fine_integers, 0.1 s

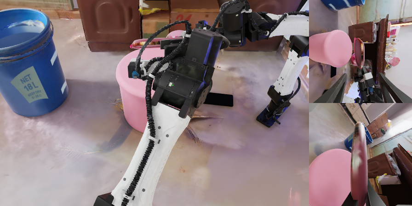R 290 -30 415, 83 49 -26, 47 -38 79, 10. L 198 130 484, 85 -43 -29, 22 -20 95, 69. Camera -153 517 865, 49 -48 -73, -70 -71 0
29015,-3020,41530,16873,15632,17280,966,19838,12990,48391,17003,9535,8056,6944

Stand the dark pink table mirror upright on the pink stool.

29728,-2479,45589,18091,15991,20610,0,19979,12447,47874,17184,9510,8153,6989
